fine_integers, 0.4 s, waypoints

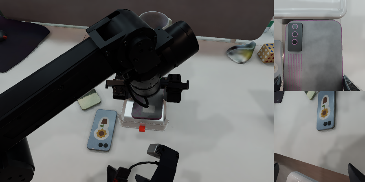R 176 -9 134, 54 64 -55, 6 -68 -73, 87. L 354 -39 206, 38 -6 -92, 3 -100 8, 70. Camera 74 -48 601, 58 8 -81, 14 -99 0
17601,-869,13426,-22311,2178,-6850,8693,35444,-3860,20584,30124,609,6012,6964

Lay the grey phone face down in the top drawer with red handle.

17290,-321,12970,-22646,2217,-7149,8780,35041,-3080,19596,31094,393,5925,5030
